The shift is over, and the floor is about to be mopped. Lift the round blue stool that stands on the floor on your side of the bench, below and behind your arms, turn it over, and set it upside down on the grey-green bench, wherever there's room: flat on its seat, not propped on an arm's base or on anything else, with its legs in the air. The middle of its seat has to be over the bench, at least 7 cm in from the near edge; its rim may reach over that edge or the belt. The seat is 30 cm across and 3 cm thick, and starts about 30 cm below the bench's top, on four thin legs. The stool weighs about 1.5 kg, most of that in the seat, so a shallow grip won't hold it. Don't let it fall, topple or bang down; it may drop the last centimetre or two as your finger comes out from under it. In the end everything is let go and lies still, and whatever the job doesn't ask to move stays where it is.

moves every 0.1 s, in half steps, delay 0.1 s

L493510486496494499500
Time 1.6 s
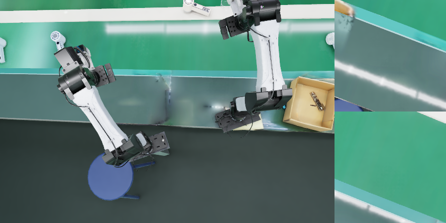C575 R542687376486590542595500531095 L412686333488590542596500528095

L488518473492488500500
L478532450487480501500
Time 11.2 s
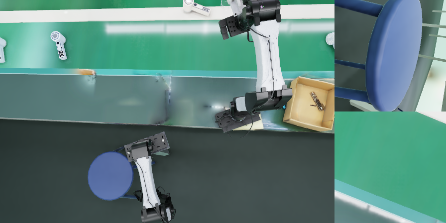C575 R542687376486590542595500531095 L418821209412545518456411507095

hold
L494516507500500502500
L489532514501498506500
L475552523501496513500
L465564531500496518500
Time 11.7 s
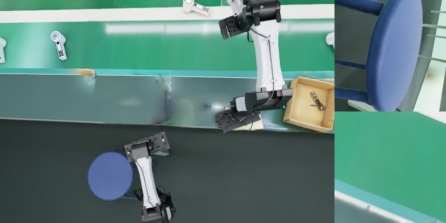C575 R542687376486590542595500531095 L417824211412543518457410505095

L452562531498496520500
L445556529495498521500
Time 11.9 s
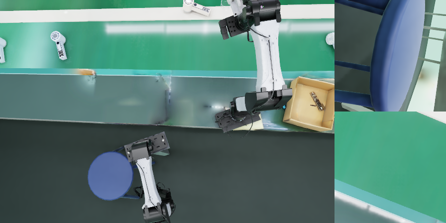C575 R542687376486590542595500531095 L415830215409538517461408502095

L435544525493500523500
L430538520493500523500
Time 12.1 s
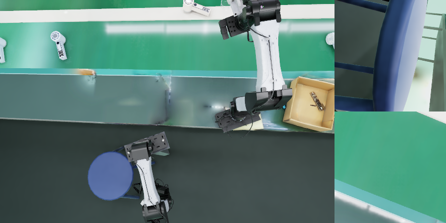C575 R542687376486590542595500531095 L410834219407533518466406500095

L426528519493500523500
L427518515495500521500
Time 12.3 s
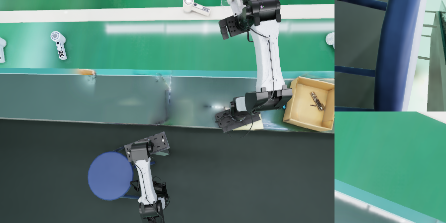C575 R542687376486590542595500531095 L405838223406528519471404501095

L447510501495498515500
L455506492495496513494
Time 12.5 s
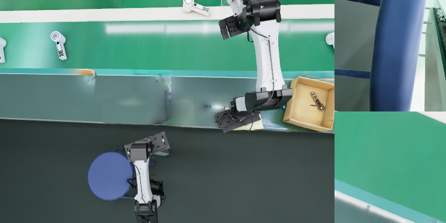C575 R542687376486590542595500531095 L399839226405524521476403502095

L459504491495496511494
L460506493495498511500
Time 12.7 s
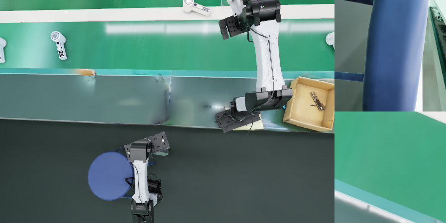C575 R542687376486590542595500531095 L396840226404521520478402501091

L464506496496500509488
L469504493496500509488
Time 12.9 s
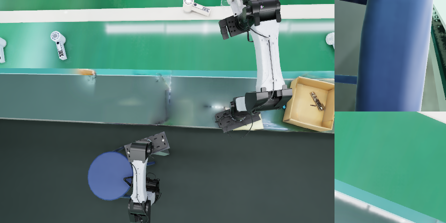C575 R542687376486590542595500531095 L394840227404519521480402501086

L473502490494500507493
L475500491494502507500
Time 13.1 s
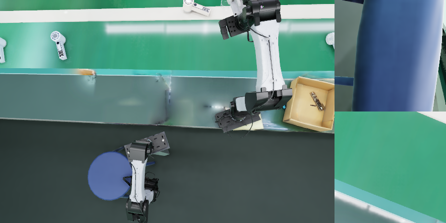C575 R542687376486590542595500531095 L392840228404518521482402500078

L480500489494500507500
L480500489494500507494
